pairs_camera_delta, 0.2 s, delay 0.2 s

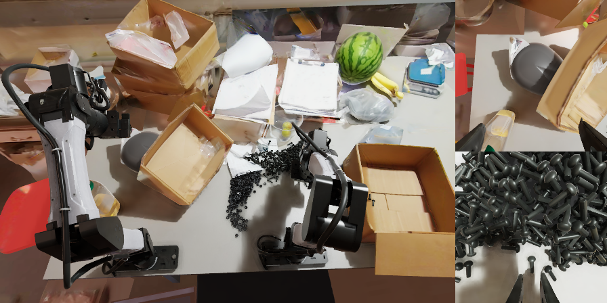R 263 90 924, 6 29 96, 98 14 -11, 15. L -318 -57 709, -2 9 100, 100 -5 3, 92. Camera 865, -2 -55 -83

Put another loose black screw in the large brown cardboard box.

R: position x=-1 y=+16 z=+18 rotation rx=-1.6 ry=-0.3 rz=+0.3 grip=-1 | L: position x=+0 y=+0 z=+0
